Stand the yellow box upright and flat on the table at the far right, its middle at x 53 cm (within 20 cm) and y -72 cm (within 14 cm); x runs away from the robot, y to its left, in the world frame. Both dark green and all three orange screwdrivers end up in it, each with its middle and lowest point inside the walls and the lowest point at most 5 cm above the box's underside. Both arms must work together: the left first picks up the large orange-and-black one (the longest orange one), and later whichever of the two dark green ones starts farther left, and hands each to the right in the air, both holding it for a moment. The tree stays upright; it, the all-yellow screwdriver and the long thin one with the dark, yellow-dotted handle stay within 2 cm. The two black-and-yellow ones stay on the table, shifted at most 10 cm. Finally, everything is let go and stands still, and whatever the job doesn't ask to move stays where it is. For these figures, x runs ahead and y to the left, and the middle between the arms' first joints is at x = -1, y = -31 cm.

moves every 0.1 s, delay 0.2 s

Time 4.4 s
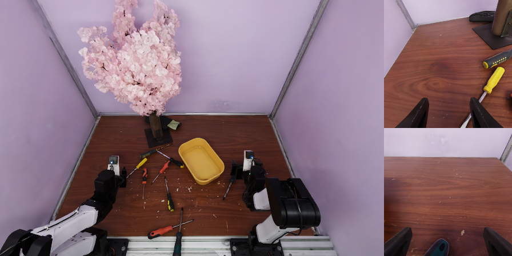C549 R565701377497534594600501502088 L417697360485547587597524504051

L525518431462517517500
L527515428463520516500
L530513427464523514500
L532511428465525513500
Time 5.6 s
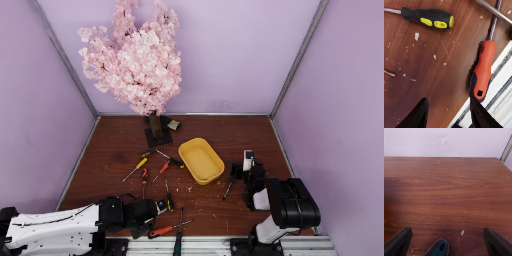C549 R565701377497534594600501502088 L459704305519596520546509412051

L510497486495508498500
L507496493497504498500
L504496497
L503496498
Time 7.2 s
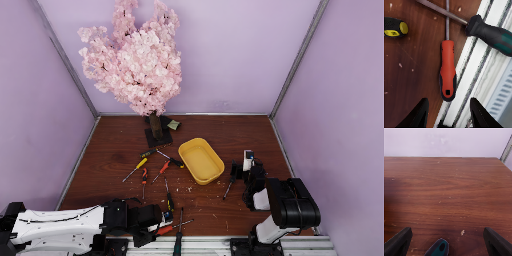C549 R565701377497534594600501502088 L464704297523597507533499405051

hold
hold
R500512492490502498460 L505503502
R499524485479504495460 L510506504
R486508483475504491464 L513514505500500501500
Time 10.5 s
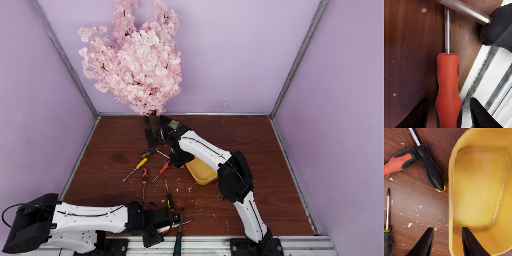C549 R493693368510598518586483548034 L467717298513599504532500405051

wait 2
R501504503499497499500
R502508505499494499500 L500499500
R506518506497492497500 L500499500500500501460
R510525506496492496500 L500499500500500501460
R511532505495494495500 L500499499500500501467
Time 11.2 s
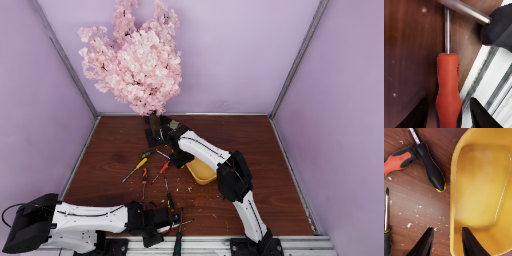C549 R493694368510598517585482550034 L467717298513599504532500405042

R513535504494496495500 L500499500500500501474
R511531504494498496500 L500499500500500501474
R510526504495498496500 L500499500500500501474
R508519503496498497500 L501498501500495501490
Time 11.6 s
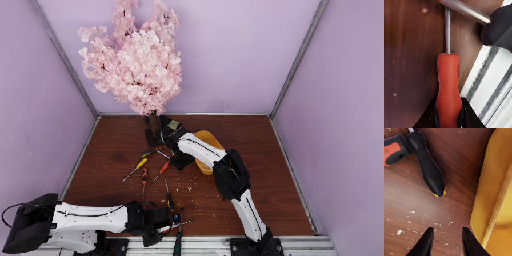C549 R495702369514598513582481554034 L467717299513599504532500405026

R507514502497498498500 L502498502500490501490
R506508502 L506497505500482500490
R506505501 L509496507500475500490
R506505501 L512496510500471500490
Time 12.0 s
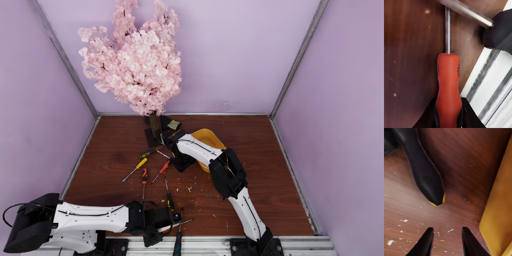C549 R496707369517598510581481555034 L467717299513599504536499407027

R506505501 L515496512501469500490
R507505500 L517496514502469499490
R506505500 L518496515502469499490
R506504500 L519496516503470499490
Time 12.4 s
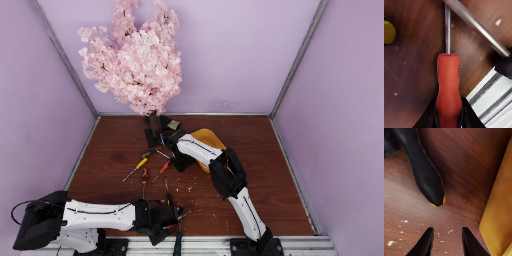C549 R496707370516598511581481556034 L471717300510599505558498418027

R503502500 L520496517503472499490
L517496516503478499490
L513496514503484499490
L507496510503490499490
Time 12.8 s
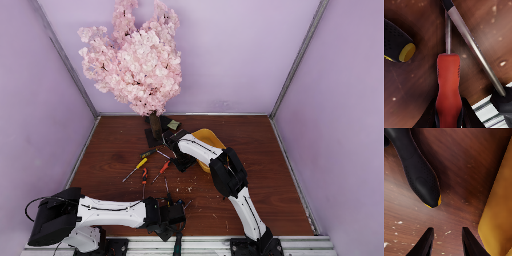C549 R497708370517598509580481556034 L477717304507599507578499438027

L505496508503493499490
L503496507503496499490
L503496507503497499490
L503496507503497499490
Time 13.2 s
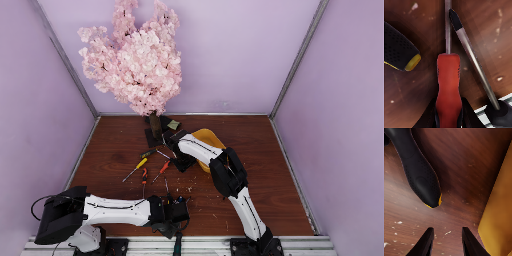C549 R497708370517598509580481557034 L478717305507599508582499443027

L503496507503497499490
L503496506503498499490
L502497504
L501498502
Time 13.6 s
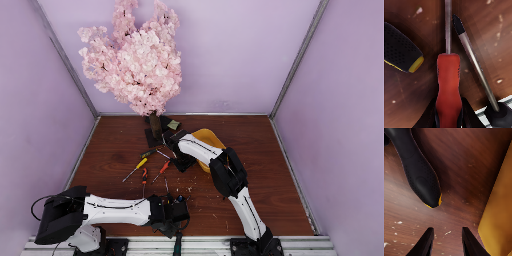C549 R497708370517598509580481557034 L479716306507599510583499444027

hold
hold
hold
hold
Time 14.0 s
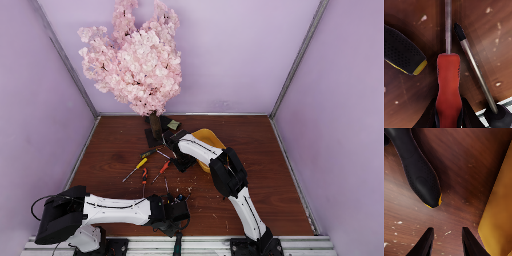C549 R497708370517598509580481557034 L479716306507599511583500445027

R503493498499501499500
R504487496499501498500
R502473503502500501500
R498459512506500504500
R501453526513501508500
R508452536517502511500
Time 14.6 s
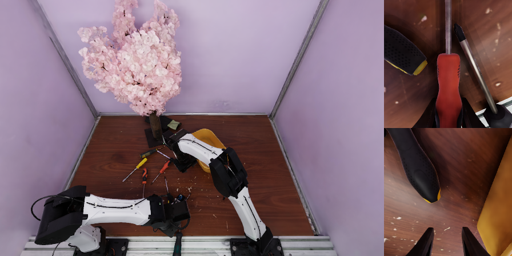C549 R498707369518598508580481557034 L479716306507599511583500445027

R516464539516502510500
R517477541514502508500
R512497533510500504500
R506510526507499502500
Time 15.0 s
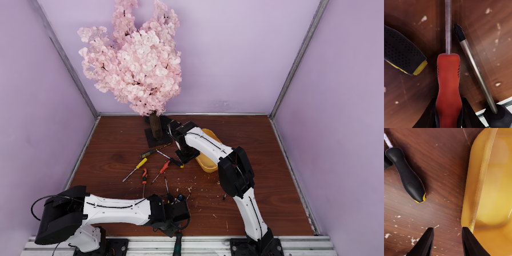C549 R502697379509598519584483551034 L479716306507599511583500445027

R503518518505499501500
R501521516505499501500
R501524513503499500500
R501523512
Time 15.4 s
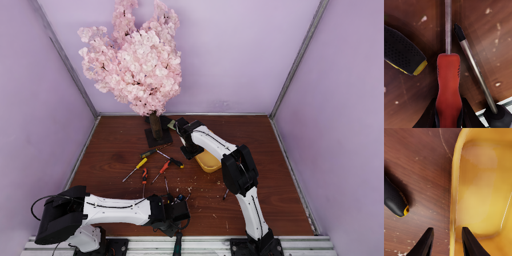C549 R504701383507597521585483550034 L479716306507599511583500445027

R502518512502500499500
R502513509
R502507508
R502504506
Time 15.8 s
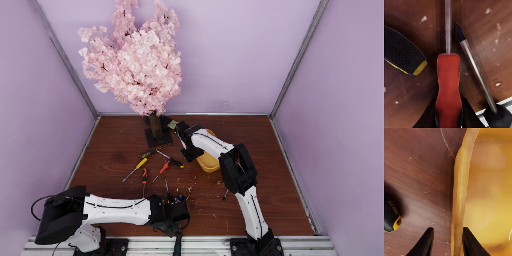C549 R505707384507597521585483551034 L479716306507599511583500445027

R502502506
R502502506
R502501506
R502501506
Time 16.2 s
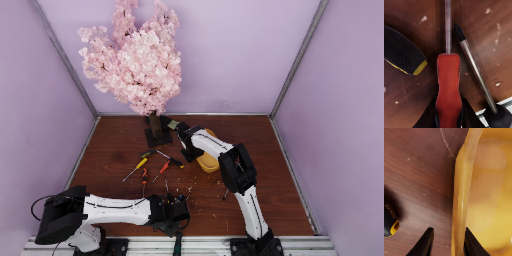C549 R505708385507597521585483551034 L479716306507599511583500445027

R502501505
R501502504
R500502502
hold
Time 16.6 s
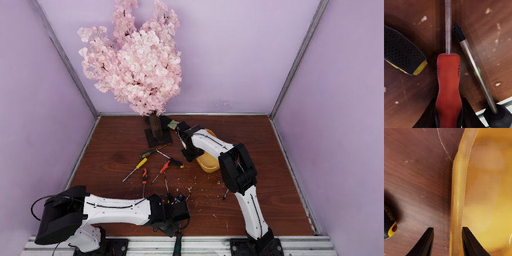C549 R505708386507597523584482550034 L479716306507599511583500445027

hold
hold
hold
hold
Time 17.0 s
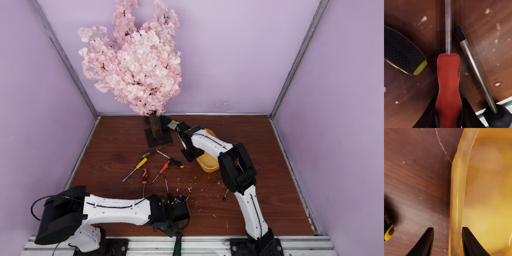C549 R505709386508597523584481550034 L479716306508599511583500445027

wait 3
R500499500500500500466
R500499500500500500466
R500499500500500500485
hold
hold
